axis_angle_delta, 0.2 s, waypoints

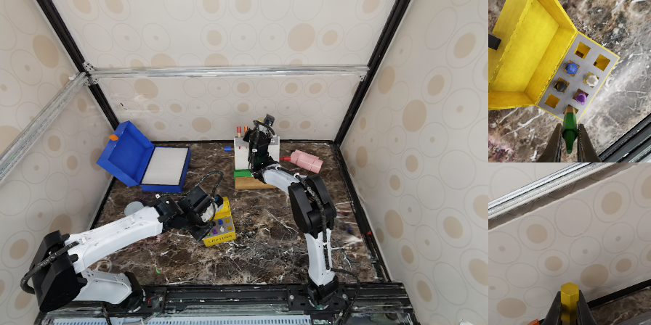R 583 -127 283, 99 -12 2, -10 -92 -38, 13. L 205 77 135, 24 -24 -94, -72 -70 -1, 15. Camera -127 -55 897, 64 -1 -77, -1 -100 0

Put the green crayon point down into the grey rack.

right position: 0.0 0.5 -1.8; rotation: -0.49 0.81 0.33 7.3; gripper: 0.0
left position: -0.3 0.3 4.1; rotation: -0.91 -0.02 0.42 0.6; gripper: 0.6
